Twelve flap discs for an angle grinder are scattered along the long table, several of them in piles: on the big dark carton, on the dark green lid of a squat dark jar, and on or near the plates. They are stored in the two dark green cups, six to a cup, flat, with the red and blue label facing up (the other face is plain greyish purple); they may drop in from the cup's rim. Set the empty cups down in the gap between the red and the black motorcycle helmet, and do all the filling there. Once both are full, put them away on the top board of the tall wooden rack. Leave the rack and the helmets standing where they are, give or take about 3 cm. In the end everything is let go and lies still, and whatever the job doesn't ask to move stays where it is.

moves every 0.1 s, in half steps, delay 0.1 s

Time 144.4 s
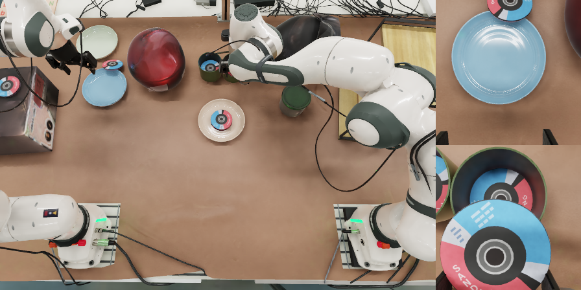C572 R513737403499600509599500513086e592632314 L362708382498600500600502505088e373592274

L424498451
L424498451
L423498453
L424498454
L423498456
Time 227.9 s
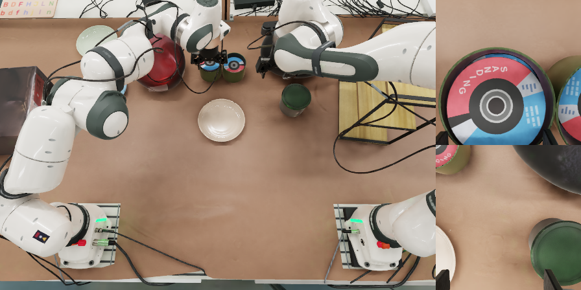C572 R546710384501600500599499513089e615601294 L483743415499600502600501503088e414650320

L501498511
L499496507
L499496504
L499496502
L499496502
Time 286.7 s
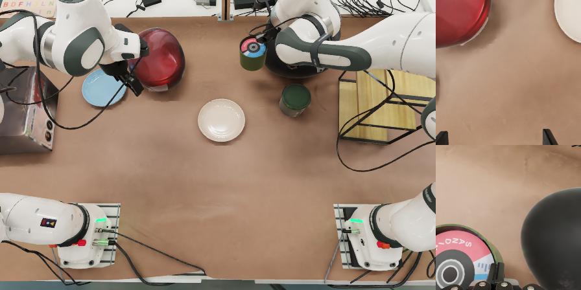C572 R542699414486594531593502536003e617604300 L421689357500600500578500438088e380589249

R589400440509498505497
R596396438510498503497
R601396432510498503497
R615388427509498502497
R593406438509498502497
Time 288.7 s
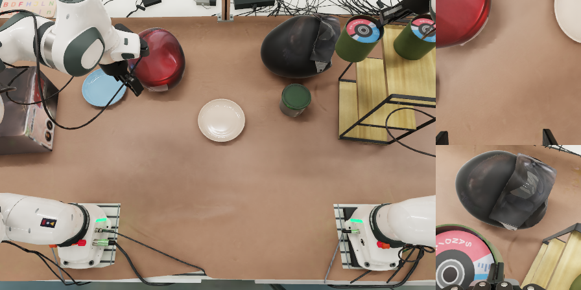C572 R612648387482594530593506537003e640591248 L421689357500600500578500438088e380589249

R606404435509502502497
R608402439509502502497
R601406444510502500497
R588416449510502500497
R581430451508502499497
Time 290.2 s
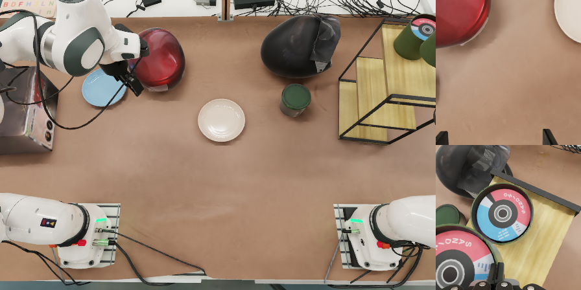C572 R659637369477593529593511536003e645594235 L421689357500600500578500438088e380589249

R525532468511504493497
R518522473512504494497
R516510477513502493497
R516504477513502493497
R516500477513502493497
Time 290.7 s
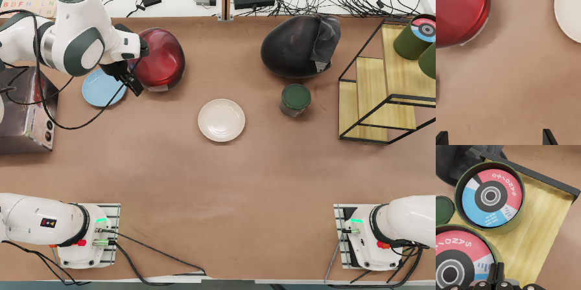C572 R661643368477593528593512536003e645594234 L421689357500600500578500438088e380589249

R513500477513504493497
R513502477513504493497
R513502477513502493497
R513502477513502493497
R512496479512502494497
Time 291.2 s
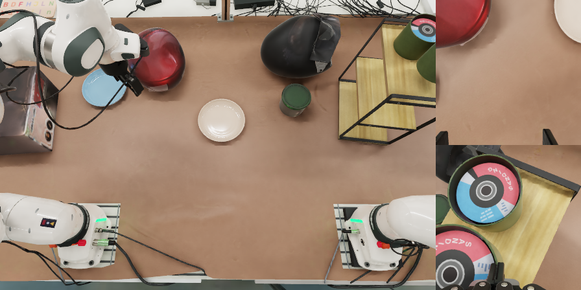C572 R662647367477593529593511536003e645594233 L421689357500600500578500438088e380589249

R510490480512502494497
R509484482513502493497
R508482483513504493497
R506482482513504493497
R506482482511504493497
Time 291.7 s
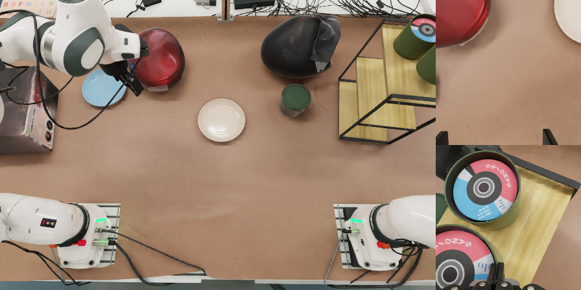C572 R663647367478593530593510536003e645595231 L421689357500600500578500438088e380589249

R503482480509502495497
R501480483508502496497
R499482489507502498497
R499486494
R500494500
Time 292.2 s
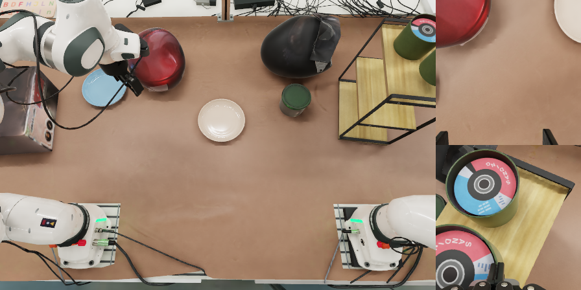C572 R663645364480592534593506536003e645596227 L421689357500600500578500438088e380589249

R501498506
R501502508
R501502508
R502502507
R502502507
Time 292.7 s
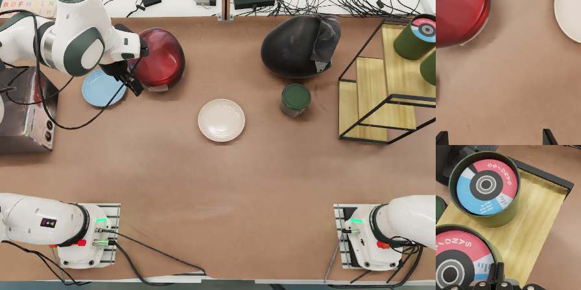C572 R663645364480592534593507535003e644597226 L421689357500600500578500438088e380589249

R502502507
R504528508
R504552508
R504562508
R505562504
R506544499
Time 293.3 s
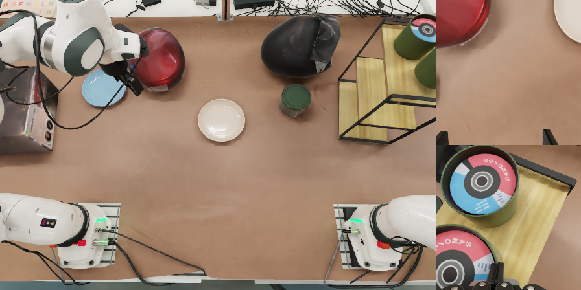C572 R663653365481592534594507534003e644597227 L421689357500600500578500438088e380589249

R507530498
R507516498
R507510498
R507506498
R507506498
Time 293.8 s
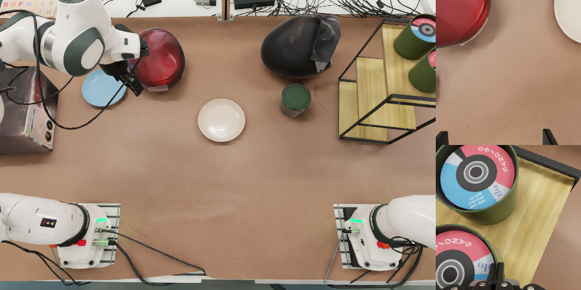C572 R663656365481592533594507534003e645597227 L421689357500600500578500438088e380589249

R507506498
R507506498
R507506498
R506506495
R506506495
R505506496
R504504495500498500517
R501502496500498500517
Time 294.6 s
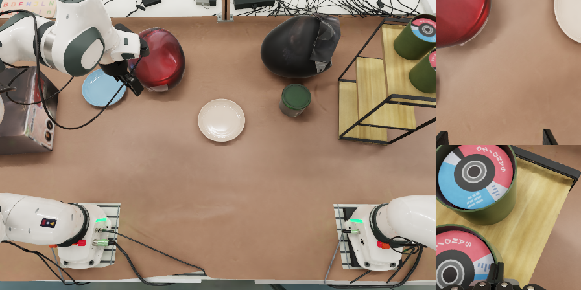C572 R664656365481592534594506535009e645597227 L421689357500600500578500438088e380589249

R501502496500498500517
R499504494500498500506
R496496495
R496488495
R494472495
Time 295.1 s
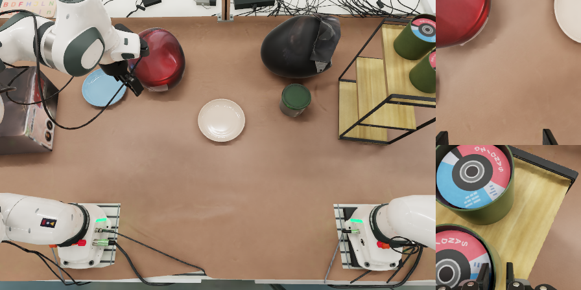C572 R664656366481592535594506535020e645597227 L421689357500600500578500438088e380589249

R495460494
R492442491
R489428489
R486420489493498502540
R483416489493500502540
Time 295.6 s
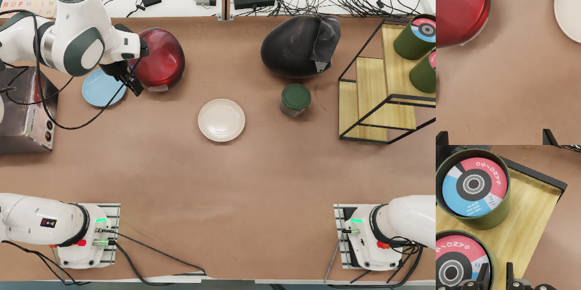C572 R666646366482591537593504536020e645597227 L421689357500600500578500438088e380589249

R483426492493500502540
R482438497493502502540
R481464498492502504540
R482484501492502504529
R482498501491502505517
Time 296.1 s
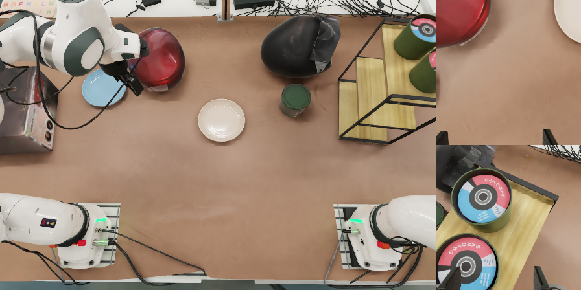C572 R666634365482591538593503536085e644596227 L421689357500600500578500438088e380589249

R480504502491502505500
R480504502491502505500
R480504502491502505500
R484502505492502504500
R489500507
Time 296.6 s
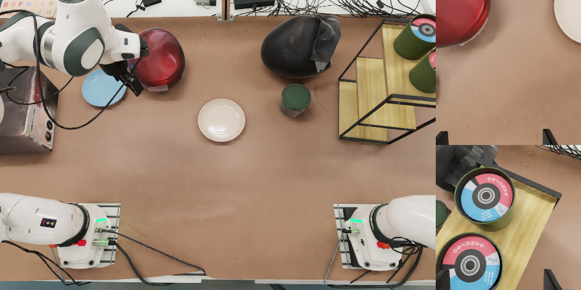C572 R664634364481592534593506535089e645596228 L421689357500600500578500438088e380589249

R494500505
hold
hold
R501498496
R501498496
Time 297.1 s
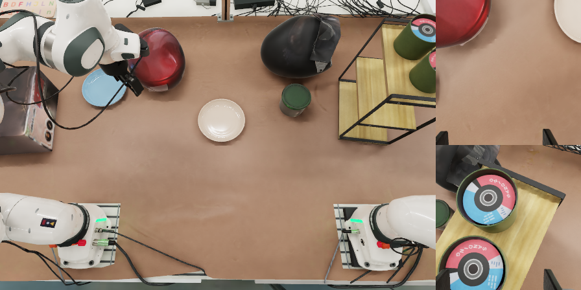C572 R664634365481592534594507535089e645595230 L421689357500600500578500438088e380589249

R501500496
R501500496
R501500496
R501500496
R501500496
R501500496
R501500496
R501500496
R501500496
R500500497
R498500496
R498500496
R498500496
R498502496
R497502498
R498504499
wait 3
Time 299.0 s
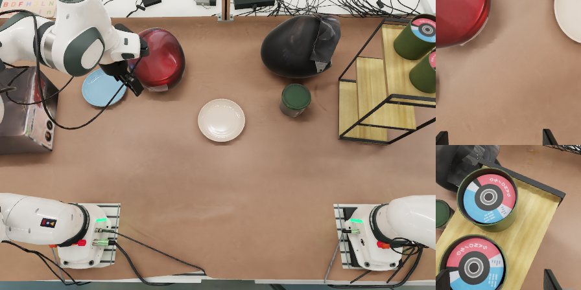C572 R664634365480592533593507535089e645596229 L421689357500600500578500438088e380589249

hold
hold
hold
hold
hold
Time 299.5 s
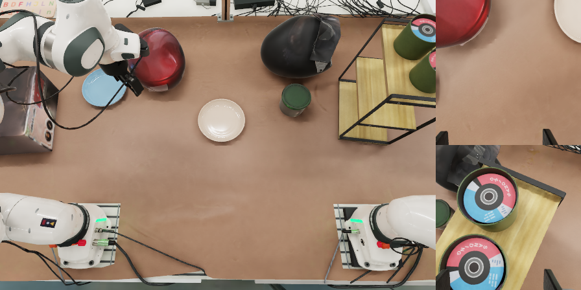C572 R664635365480592533593507535089e645596229 L421689357500600500578500438088e380589249

hold
hold
hold
hold
hold
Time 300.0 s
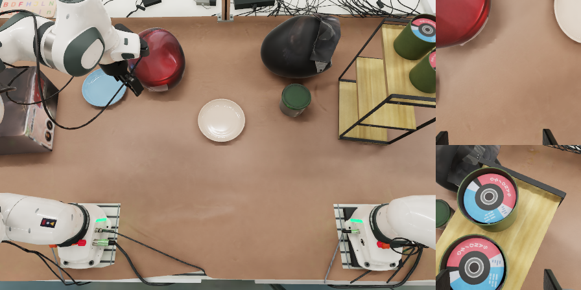C572 R664634365480592533593507535089e645596229 L421689357500600500578500438088e380589249

hold
hold
hold
hold
hold
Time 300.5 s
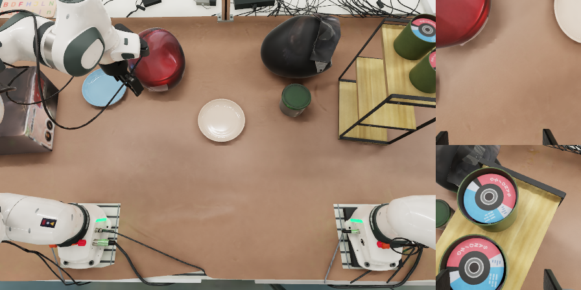C572 R664634365480592533593507535089e645596229 L421689357500600500578500438088e380589249

done
